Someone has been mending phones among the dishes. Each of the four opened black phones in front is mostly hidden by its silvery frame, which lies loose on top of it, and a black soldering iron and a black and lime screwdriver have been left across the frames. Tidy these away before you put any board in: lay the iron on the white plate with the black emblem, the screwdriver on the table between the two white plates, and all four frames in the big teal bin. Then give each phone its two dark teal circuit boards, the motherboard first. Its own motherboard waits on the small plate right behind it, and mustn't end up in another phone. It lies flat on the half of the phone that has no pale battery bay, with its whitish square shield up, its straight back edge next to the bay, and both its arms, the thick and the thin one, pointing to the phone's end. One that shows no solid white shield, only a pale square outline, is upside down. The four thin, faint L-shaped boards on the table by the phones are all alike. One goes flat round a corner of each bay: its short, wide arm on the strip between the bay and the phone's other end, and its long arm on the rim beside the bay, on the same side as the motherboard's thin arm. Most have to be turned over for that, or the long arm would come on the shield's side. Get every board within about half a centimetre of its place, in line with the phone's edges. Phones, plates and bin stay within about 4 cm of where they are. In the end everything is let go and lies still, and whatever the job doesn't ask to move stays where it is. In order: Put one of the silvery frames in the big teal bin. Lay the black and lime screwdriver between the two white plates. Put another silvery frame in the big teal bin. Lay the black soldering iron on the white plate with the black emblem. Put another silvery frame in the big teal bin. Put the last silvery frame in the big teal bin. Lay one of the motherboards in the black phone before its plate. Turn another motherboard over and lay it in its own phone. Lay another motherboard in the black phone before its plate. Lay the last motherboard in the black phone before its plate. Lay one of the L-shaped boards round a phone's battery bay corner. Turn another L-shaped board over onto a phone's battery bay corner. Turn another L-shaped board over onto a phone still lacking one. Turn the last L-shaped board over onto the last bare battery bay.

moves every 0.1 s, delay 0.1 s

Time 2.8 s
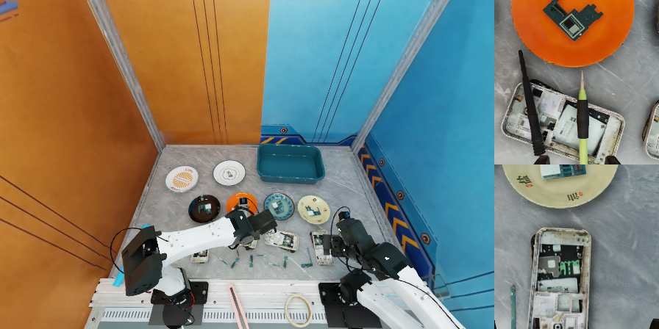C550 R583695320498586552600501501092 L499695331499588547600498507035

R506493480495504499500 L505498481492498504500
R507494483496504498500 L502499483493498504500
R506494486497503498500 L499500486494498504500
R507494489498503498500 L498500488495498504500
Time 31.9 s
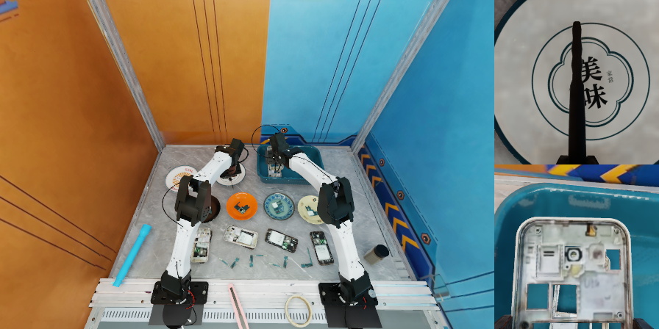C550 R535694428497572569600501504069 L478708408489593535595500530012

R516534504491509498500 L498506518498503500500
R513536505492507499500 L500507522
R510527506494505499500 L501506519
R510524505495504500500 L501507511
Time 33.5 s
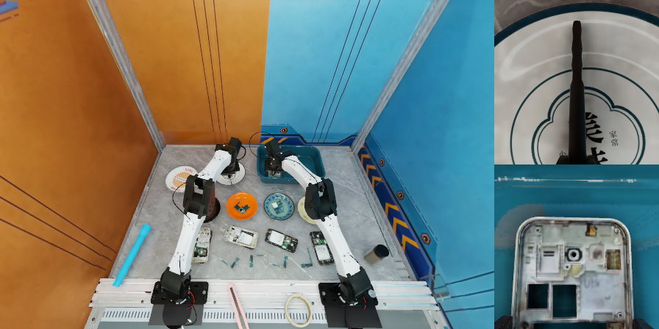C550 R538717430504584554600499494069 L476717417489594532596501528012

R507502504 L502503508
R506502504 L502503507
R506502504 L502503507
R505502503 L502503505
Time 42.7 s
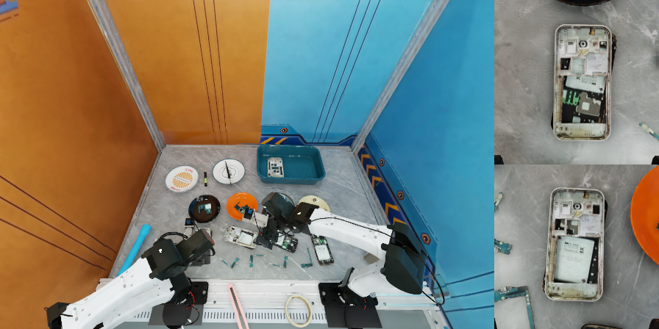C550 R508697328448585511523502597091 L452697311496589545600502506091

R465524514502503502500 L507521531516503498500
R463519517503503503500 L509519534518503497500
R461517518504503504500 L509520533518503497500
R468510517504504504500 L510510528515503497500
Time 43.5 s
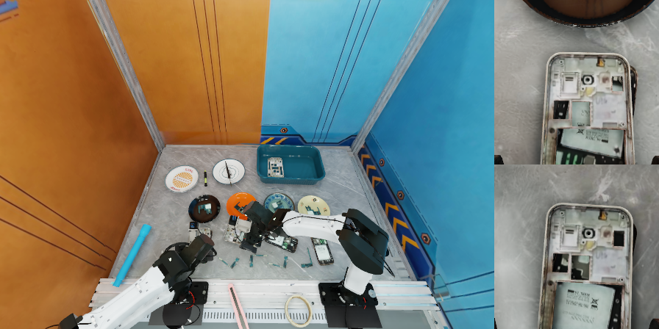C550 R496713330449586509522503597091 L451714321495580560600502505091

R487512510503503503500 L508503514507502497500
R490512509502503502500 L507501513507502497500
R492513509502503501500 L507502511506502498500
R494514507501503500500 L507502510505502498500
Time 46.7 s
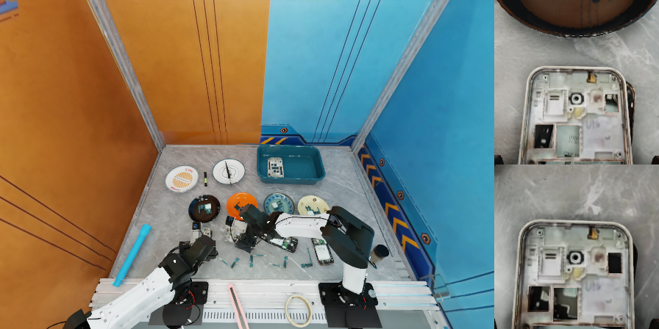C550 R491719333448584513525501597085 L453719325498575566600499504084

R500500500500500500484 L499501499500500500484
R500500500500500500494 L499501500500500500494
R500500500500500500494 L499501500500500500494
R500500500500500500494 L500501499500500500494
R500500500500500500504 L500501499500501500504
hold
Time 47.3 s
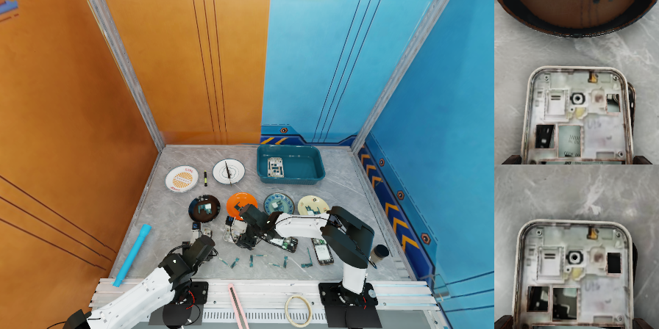C550 R491719333448584513525501597068 L453719325498575566600499504068

hold
L500502499
L500503499
L500502499
L500502499
L500502499
L500502499
L500502499
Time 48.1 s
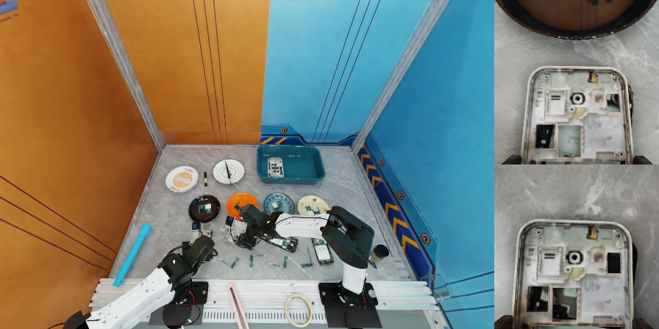C550 R491719333448584513525501597068 L453719325498574567600499504068

L500502499
L499502499
L500502499
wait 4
R500491500
R500481500
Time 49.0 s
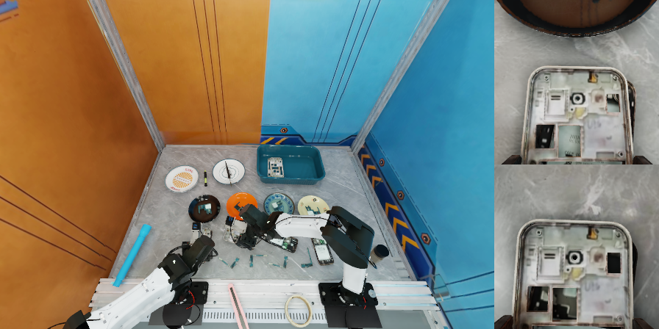C550 R491719333448584513525501597068 L453719325498575566600500504068

R505466510501504501500
R512452521502509501500
R518455531503513502500
R524465541503517502500
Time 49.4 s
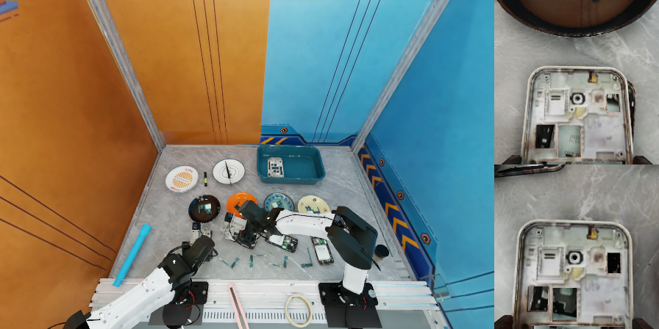C550 R491712336448584514528501596068 L453719325498575566600500504068

R528481543502519501500
R529490541501520500500
R526488540502520501500
R524485542504520502500
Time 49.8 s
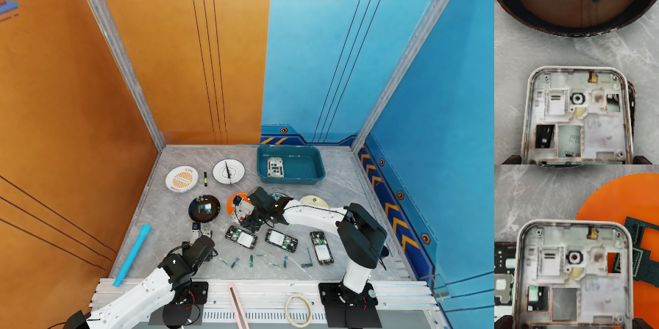C550 R498707349450583525544500590068 L453719325498575566600500504068

R523483544504520502500
R523483545504520503500
R523484545504520503500
R524488544504520502500
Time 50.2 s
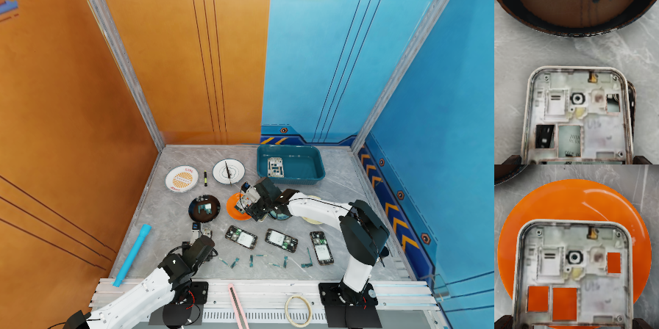C550 R505703362454581536560498580068 L453719325498575566600500504068

R524491544503520501500
R524493545503520501500
R525495545503521501500
R526495544502521501500
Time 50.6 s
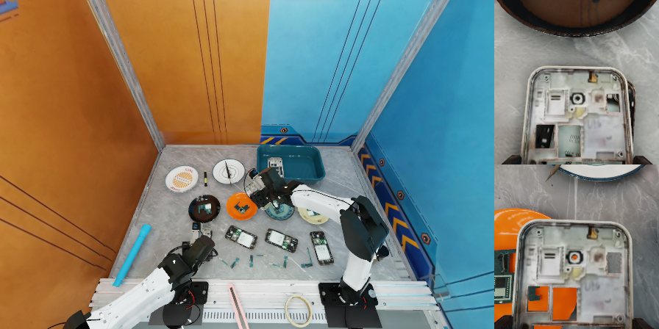C550 R511699375460579547574497567068 L453719325498575566600500504068

R526495544502521501500
R527494544502521501500
R528494544503521500500
R528494543502521500500
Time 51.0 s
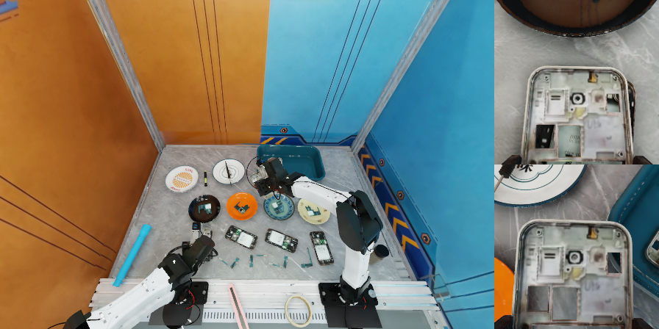C550 R518697389468577556585498552068 L453719325498575566600500504068

R528494543502521500500
R529495542502521500500
R530496541502522500500
R531496541502522500500
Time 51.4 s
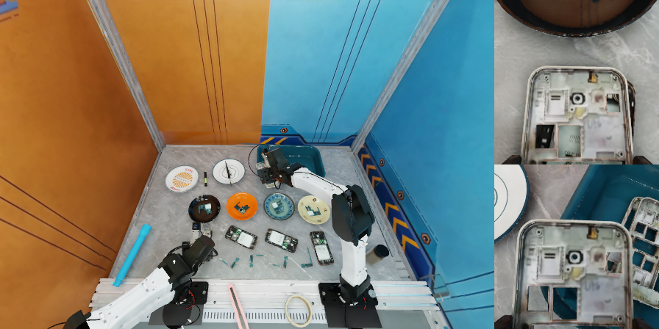C550 R524694403478575563594498535068 L453719325498575566600500504068

R531496541502522500500
R531496541502522500500
R532498540501522500500
R532501540500522500500
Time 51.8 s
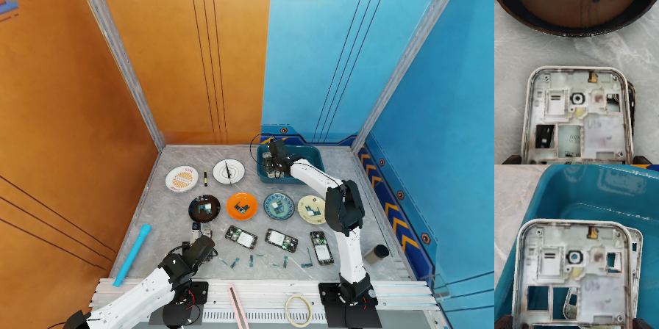C550 R531692417489572568599499517068 L453719325498575566600500504068

R531504534499521500500
R527521523495517499500
R522537513491513498500
R518545507489510498500
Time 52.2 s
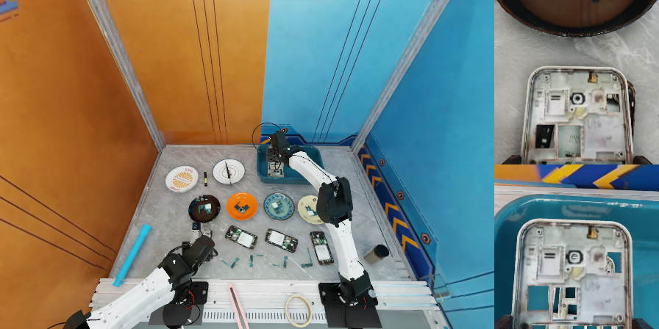C550 R537693429499572569600501501068 L453719325498575566600500504068

R514545502489508498500
R512537499490506498500
R510527498492504499500
R507519500495503500500
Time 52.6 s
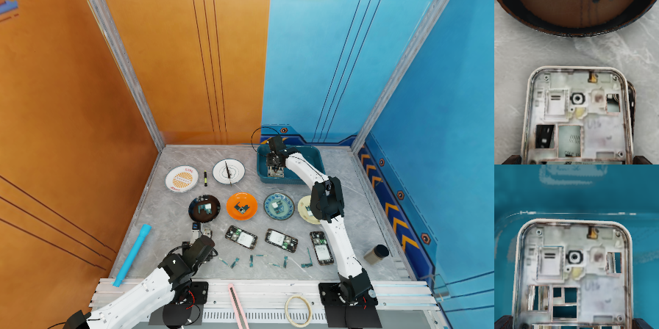C550 R539706430504580561600499495068 L453719325498575566600500504068

R507516499495503500500
R506515500496502500500
R506516500496502500500
R507516499496502500500
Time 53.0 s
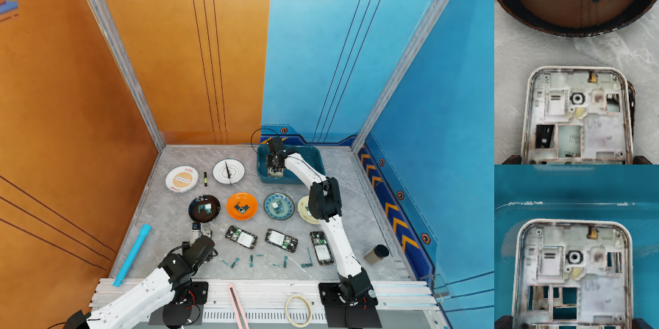C550 R539710429504582558600499495068 L453719325498575566600500504068

R507515500496502500500
R507515500496502500500
R506512500497502500500
R506510499497502500500
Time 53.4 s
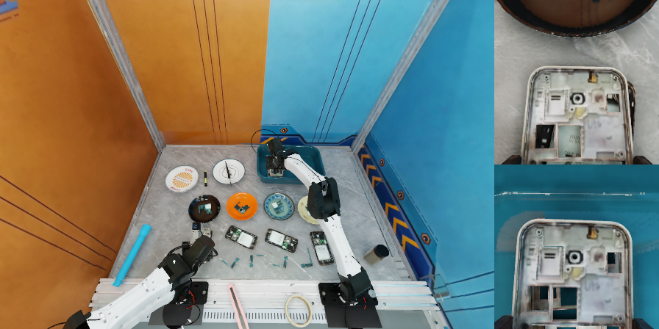C550 R539713429503583556600499495068 L453719325498575566600500504068

R506507499
R506505500
R506505500
R506505500
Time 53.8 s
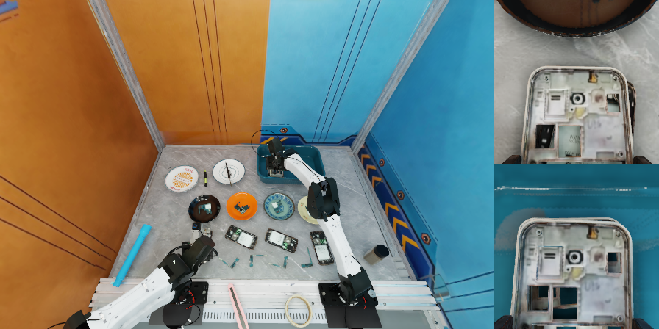C550 R539714429503584555600500495068 L453719325498575566600500504068

R506506500
R504505500
R502502500
hold
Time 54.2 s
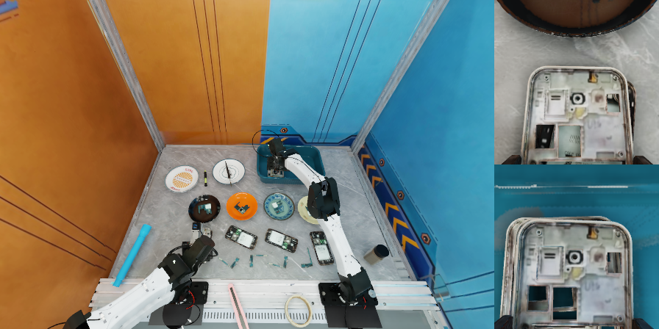C550 R541715429504584554600500493068 L453719325498575566600500504068

hold
R500501499500500499514
R500501500500500499510
R500501500500500499505
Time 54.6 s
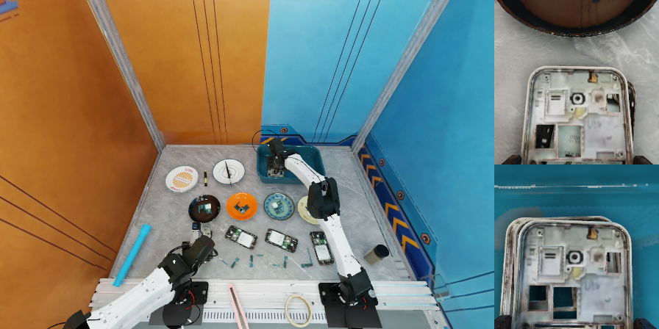C550 R541715429504584554600500493076 L453719325498575566600500504068

hold
hold
R500497500
R500497500
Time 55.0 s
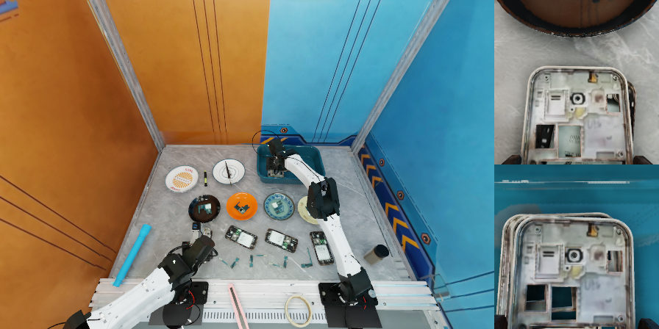C550 R541716429504585553600499493078 L453719325498575566600500504068

R500491500502500500500 L500491500
R500484499504500500500 L500482500
R501468498507500500500 L507466509501501500500
R501451497510500500500 L515450519502503499500
R500433501514500501500 L524453531505505498500
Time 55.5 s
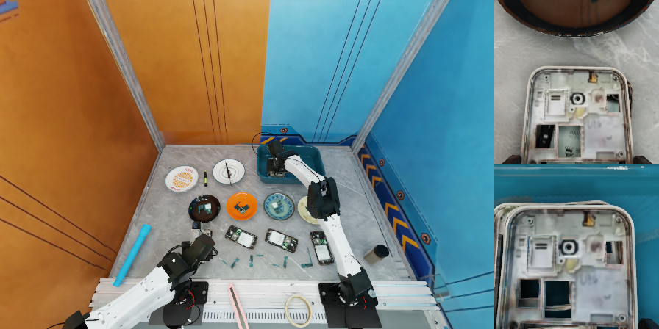C550 R542718428507585551600497492078 L454716325498576565600500503068

R499423505517500502500 L529465537506507499500
R498426504517499501500 L532476539507508499500
R497446501513499500500 L529477535508507498500
R498456496510498500500 L532469541511507495500
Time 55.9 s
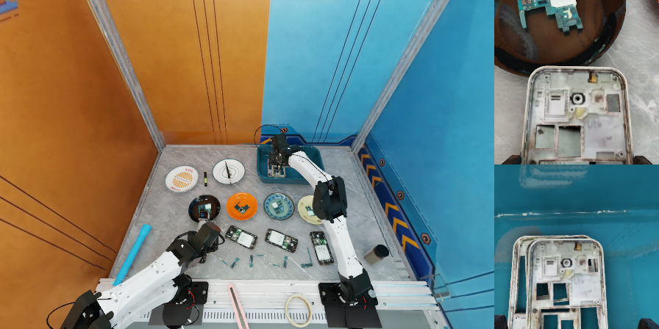C550 R543701428507579561600499490078 L460712332498579561600503499068

R499460492509498500500 L535467546513507494500
R500455489509498500500 L539466551513508494500
R499453493510498501500 L533467543513507494500
R498452492511498501500 L533468543512507494500
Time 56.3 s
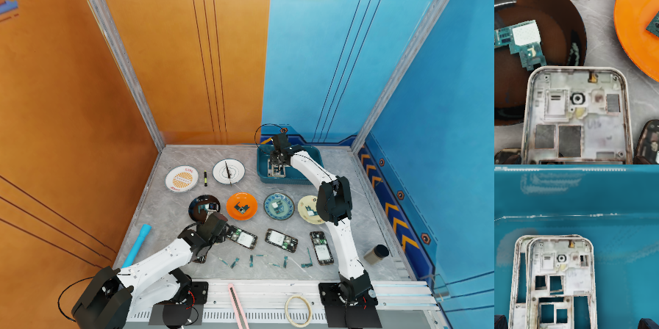C550 R544696426508577563600497491078 L467710341503578562600502493068

R500458487509498501500 L534466545513507494500
R502464482507498501500 L539466551513508495500
R501467487507498501500 L533468543512506495500
R501467486506498501500 L532468542512506495500
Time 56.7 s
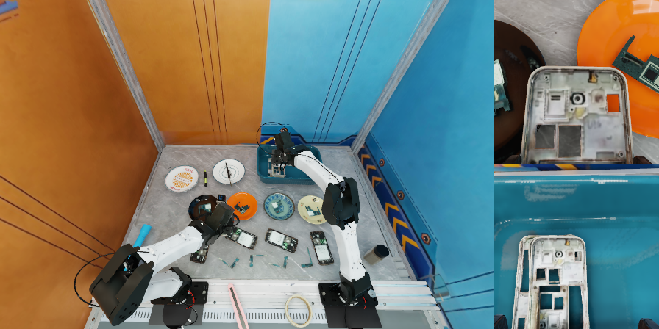C550 R546690422508575565600497491078 L475709350508577564599501487068

R502469484506498501500 L533467544512507495500
R504472478504498501500 L536467550512507495500
R503473483504498501500 L530468542512506496500
R503473483504497502500 L531468542512507496500
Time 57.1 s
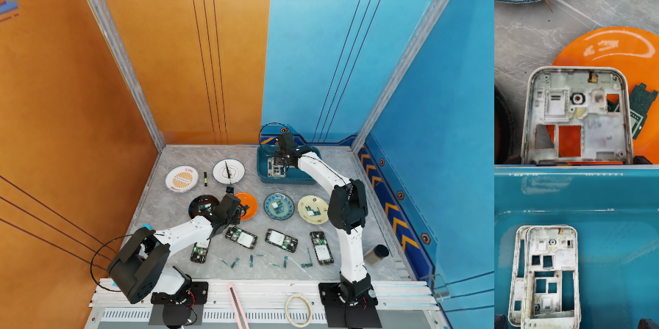C550 R548687416508576565600497491078 L483707359512575565598499482068

R505477479502497501500 L532468543512507496500
R508481473499496501500 L536468549512508496500
R506480479500496502500 L530469542511506496500
R507484476497496502500 L530467541511506496500
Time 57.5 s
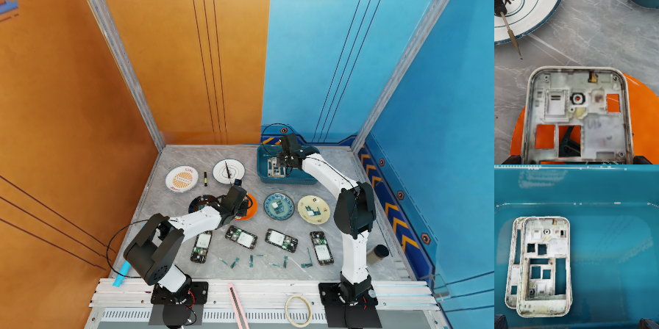C550 R550684411508576565600497491078 L491706368517573566597499476068

R509490472495495502500 L531467543511507496500
R511495466492494501500 L535467548512507496500
R511494471493494501500 L528470540511506496500
R512494473492494501494 L528469539511506496500
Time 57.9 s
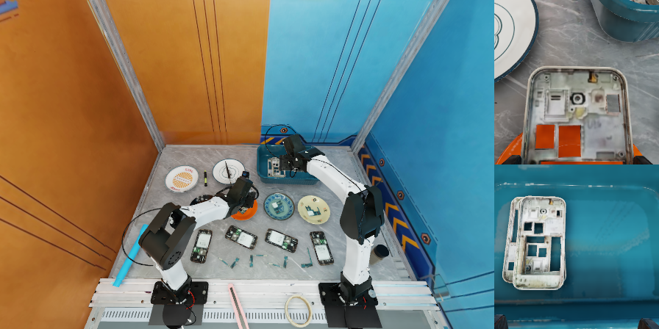C550 R552683404507580560600496494078 L499704377522571567596498471068

R512498471491494502494 L530468542511507496500
R514503466488493501495 L535466548512508496500
R511501471490494501500 L528469540511506497500
R511501472490494502500 L527470538510506497500
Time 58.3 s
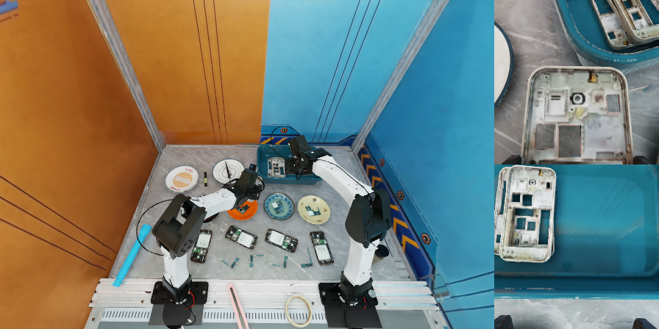C550 R557684398505585553600495497072 L507703387527569567594497466068

R511502470490493502500 L529469540510507497500
R514505466488493502500 L533468546510507497500
R510501471490494502500 L525472536509506498500
R510501471490494502500 L524474534508506498500
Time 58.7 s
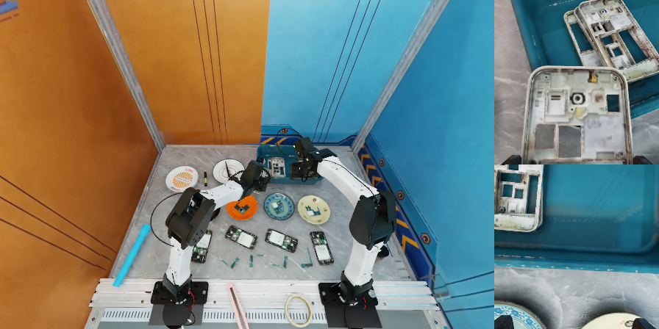C550 R561687392504590544600495501071 L516700397532565569592496460068

R510503469489493502500 L525475535508507499500
R513505466487493502500 L530473542509507498500
R510503470489494502500 L523474534508506499500
R510503470489493502500 L522475532507506499500
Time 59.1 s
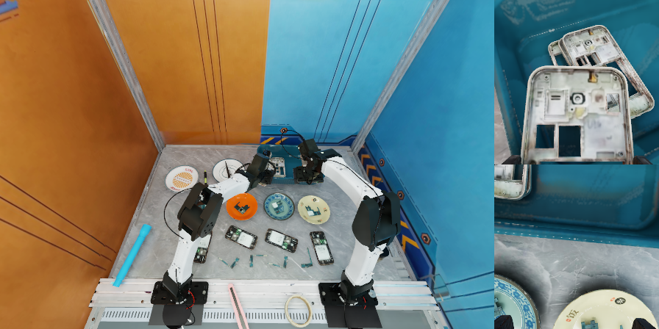C550 R565689386503594534600495504071 L524698407537563569590496456068

R510505467488493502500 L524474534507507499500
R513506464487493502500 L529472541508507499500
R510503468489494502500 L521475532508506499500
R510504467488493502500 L520486529505506501500
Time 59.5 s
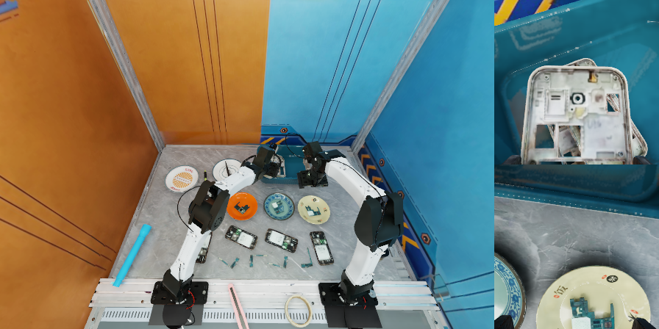C550 R569692380502597524600496508071 L532696416541560568587496451068

R511505465487493502500 L520494529503507502500
R513507462486493502500 L524496534503507501500
R510504468489494502500 L514496522503505502500
R507501471490494503500 L504503510500504503500
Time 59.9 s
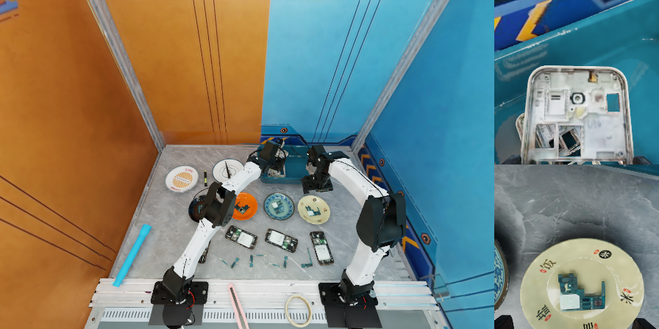C550 R573695374502599514599496512071 L540698426545560567584497446068

R505500473491494503500 L498504503499503504500
R505501473491495503500 L499499505501502502500
R505501473491496503500 L499498507502501502500
R504500475492496503500 L499496507503501501500
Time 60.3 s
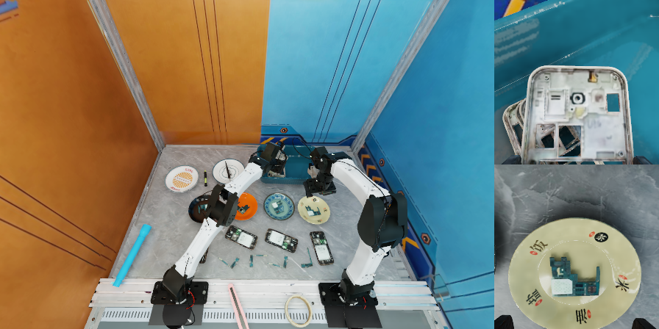C550 R575696370502600508599497515071 L540706425543566562583497445068

R503499477493496503500 L500493508504501501500
R502499478494497503500 L500491508504501501500
R501498479494497503500 L500490509504501500500
R501498479494497503500 L500490509504501500500
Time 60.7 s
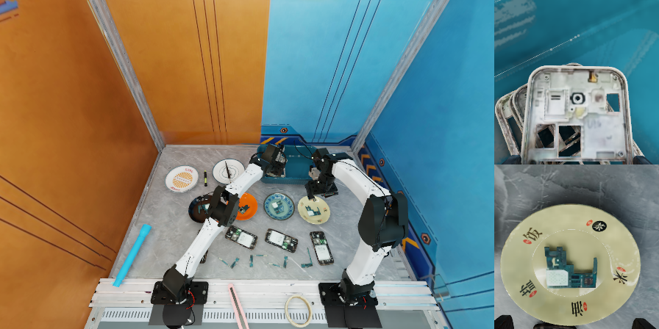C550 R577697368502600504599497517071 L540710425542568560583497445068

R502498479494497503500 L500491507504501500500
R501498480495497503500 L500488507504501500500
R500498481495498503500 L499487507504501500500
R499497483496498503500 L499487507504501500500
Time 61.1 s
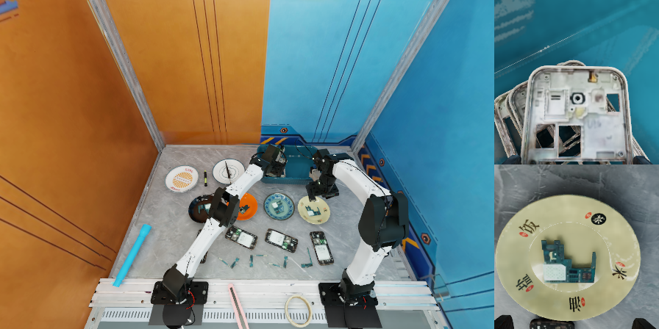C550 R578698367502600502598498518071 L540711425542569559583497445068

R498496484497498503500 L499487506504501500500
R499496484497498503500 L499487506505501500500
R499496484497498503500 L499487506505501500500
R499496488497499502500 L499487506505501499500
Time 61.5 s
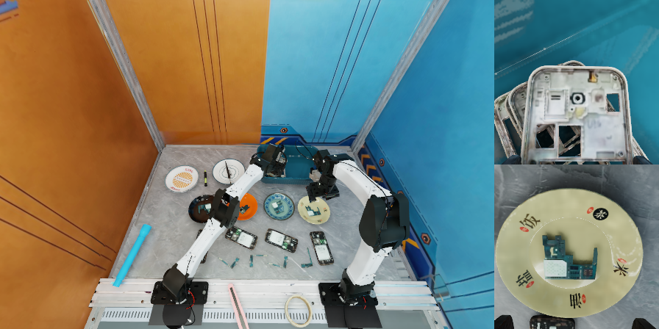C550 R578698365501600501598498518071 L541711426542569559583498444068

R499498492 L499488506504501499500
R499501495 L499488505504500499500
R499501498 L499488504503500499500
L500489503503499499500
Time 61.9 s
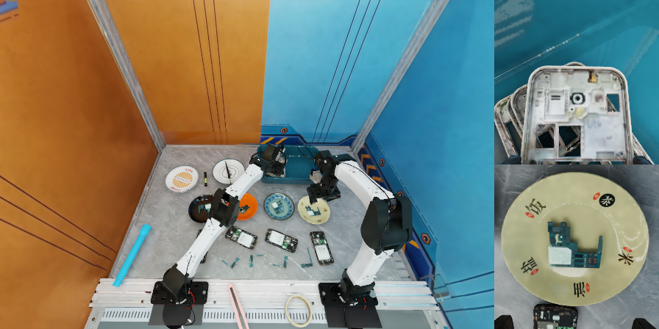C550 R577697363500600499598500519071 L540711426542569559582499443068

L501489502
L502490501
L501490500
L502490500
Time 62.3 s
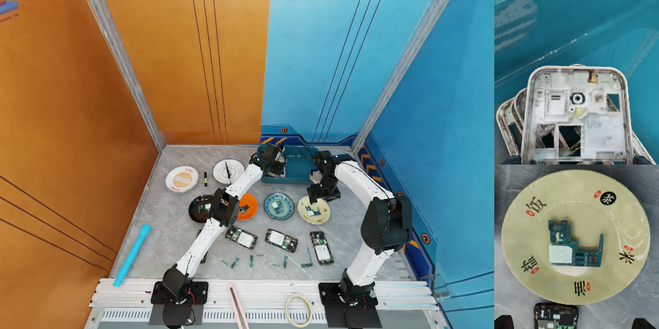C550 R577697362500600498598501519071 L540711427542568560582499443068

L502491500
L502491500
L502491500
L502491500
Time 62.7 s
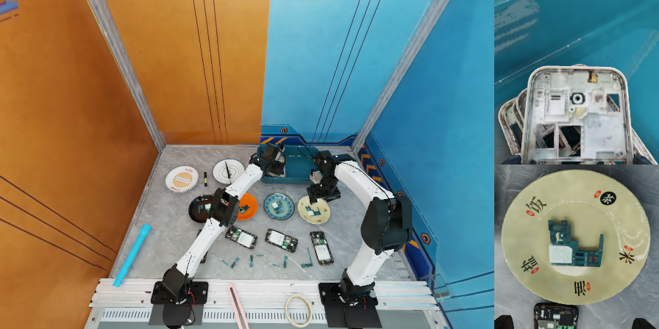C550 R577697362500600498598501519071 L540711427542568560583499444068

L502492500
L502494499
L501498498
hold
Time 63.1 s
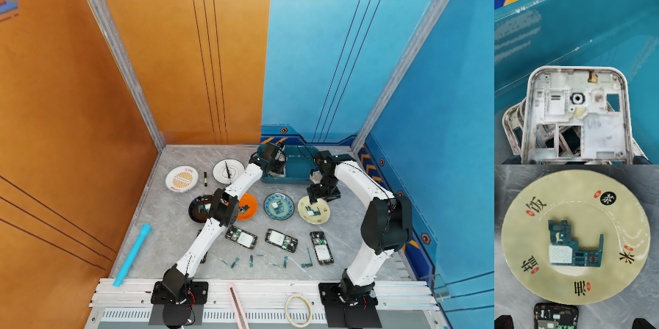C550 R577697362500600498598501519071 L540708428542566562583500444068

L500502499
L500506499
L500508499
L500508499
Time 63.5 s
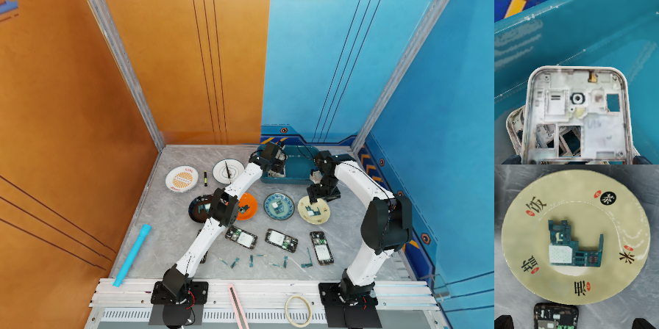C550 R577697362500600498598501519071 L540707428543566562583500444068

R500508502 L500508499
R500515502 L500510499
R500530504 L499512499
R501540505 L499513499
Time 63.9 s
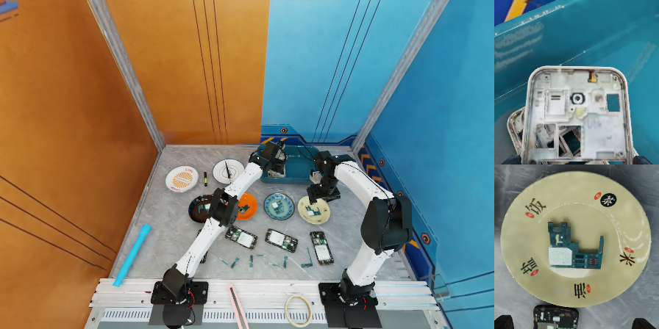C550 R577698362500600499598501519071 L540706428543565562583500444068

R500542508 L499513499
R500537509 L500506501
R500531510503500501500 L502499502
R500525508503500501500 L502496503
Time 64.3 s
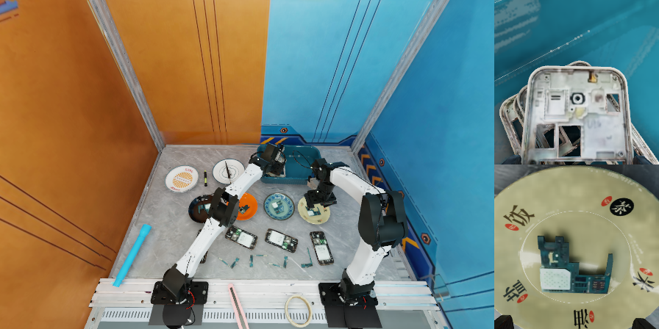C550 R577709362500600496598501519071 L539711426541569560583500444068

R500522507 L502497503
R501520506 L502497503
R501518504 L502496502
R501517502 L501497501
